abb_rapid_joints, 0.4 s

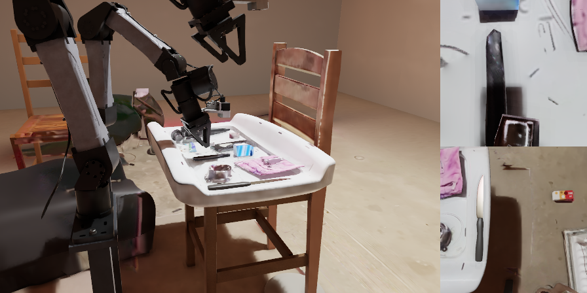R joints -12 76 100 -85 -5 -11, 272 -268 323, 48 0 -88, 0 -100 0, 92. L joints -31 92 55 -33 -9 -33, 306 82 60, 35 -3 -93, 5 -100 5, 25. Camera 56 -914 345, 27 92 -28, 96 -29 -1
T_ROB_R: MoveAbsJ [-12.2,75.9,99.6,-84.9,-5.4,-10.6], vmax, fine, tool0;
T_ROB_R: g_MoveTo 92.0;
T_ROB_L: MoveAbsJ [-30.9,92.2,54.6,-33.3,-8.5,-33.2], vmax, fine, tool0;
T_ROB_L: g_MoveTo 25.2;

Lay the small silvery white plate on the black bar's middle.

T_ROB_L: MoveAbsJ [-29.6,95.8,53.8,-30.8,-9.8,-31.9], vmax, fine, tool0;
T_ROB_L: g_MoveTo 21.5;
